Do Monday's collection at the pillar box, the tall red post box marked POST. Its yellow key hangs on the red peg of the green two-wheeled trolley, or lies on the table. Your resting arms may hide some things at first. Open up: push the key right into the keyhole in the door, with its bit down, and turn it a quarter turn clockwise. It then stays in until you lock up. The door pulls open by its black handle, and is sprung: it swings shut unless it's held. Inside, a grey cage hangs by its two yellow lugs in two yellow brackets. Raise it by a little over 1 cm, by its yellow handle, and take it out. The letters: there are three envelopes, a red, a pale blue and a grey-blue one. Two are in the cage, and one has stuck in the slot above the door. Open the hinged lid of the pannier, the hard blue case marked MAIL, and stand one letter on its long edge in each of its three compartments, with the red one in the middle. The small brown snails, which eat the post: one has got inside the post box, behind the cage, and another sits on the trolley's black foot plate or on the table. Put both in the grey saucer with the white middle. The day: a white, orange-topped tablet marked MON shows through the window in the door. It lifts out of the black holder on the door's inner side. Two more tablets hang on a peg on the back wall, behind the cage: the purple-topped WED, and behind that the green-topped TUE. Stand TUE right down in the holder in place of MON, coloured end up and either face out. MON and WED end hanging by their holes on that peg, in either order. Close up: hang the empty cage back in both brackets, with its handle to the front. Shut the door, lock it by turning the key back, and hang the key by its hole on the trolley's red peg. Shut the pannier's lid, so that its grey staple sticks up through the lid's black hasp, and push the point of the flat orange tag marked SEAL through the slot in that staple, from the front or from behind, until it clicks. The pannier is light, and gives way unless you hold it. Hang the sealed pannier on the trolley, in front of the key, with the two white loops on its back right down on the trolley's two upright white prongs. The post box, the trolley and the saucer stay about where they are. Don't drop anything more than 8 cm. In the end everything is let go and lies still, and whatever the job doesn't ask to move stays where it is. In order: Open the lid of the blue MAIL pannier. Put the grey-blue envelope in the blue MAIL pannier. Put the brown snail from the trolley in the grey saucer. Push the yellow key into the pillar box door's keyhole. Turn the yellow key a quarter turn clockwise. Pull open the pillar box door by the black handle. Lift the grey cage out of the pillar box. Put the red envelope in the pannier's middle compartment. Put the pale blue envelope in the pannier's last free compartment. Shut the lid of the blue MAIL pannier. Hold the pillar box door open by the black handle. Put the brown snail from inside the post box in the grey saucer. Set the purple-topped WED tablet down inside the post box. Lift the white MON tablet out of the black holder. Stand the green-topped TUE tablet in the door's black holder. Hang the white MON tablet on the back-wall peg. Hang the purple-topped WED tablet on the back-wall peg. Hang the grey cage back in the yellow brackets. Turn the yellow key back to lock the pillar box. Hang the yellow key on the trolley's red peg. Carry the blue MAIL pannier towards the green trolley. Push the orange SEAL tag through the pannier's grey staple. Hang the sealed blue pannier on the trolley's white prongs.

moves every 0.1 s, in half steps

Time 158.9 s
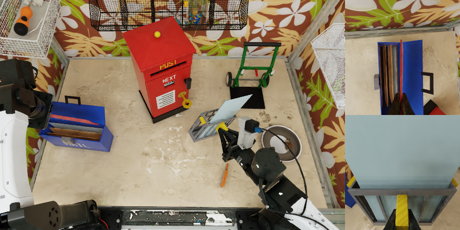C563 R536659319451522584585533541012 L394645324465589529514474596003

L479514466485488508498
L481510469487492506498
L482510471487492506498
L482510471487492506498
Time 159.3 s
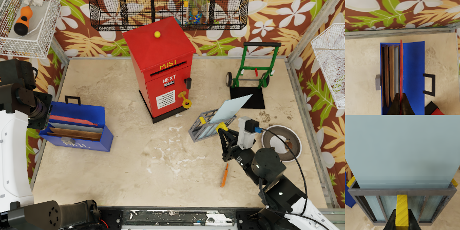C563 R536659318451522584585533541012 L394645323464589528512474596003

L484510472487494506498
L484510472487494506498
L484510472487494506498
L484510472487494506498
L484510472487494506498
L484510472487494506498
L487510475490494505498
L492508481492496504498
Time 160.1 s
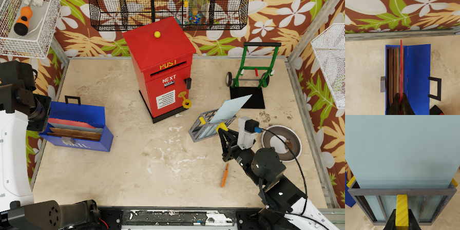C563 R536659318451522584585533541012 L392646321462589524510479597003

L497502489
L498498493
L499498496
L499498496
L499498496
L499498496
L499498496
L499498496
L499498496
L499498496
L501498496
